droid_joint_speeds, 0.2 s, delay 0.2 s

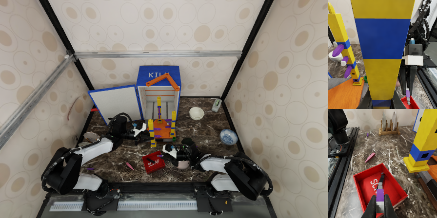R joints 40 74 14 30 -40 -19, 163 -31 102, 11 92 -37, 99 -13 -4, 9. L joints -25 80 37 20 64 22, 237 31 210, -1 -99 -17, -100 1 -1, 22. Camera -145 -36 907, 64 0 -77, -1 -100 0

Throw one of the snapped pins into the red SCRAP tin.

[0.19, 0.27, -0.06, 0.28, 0.20, 0.07, 1.00, 0.00, 0.00, 0.00, 0.00, 0.00, 0.00, 1.00]
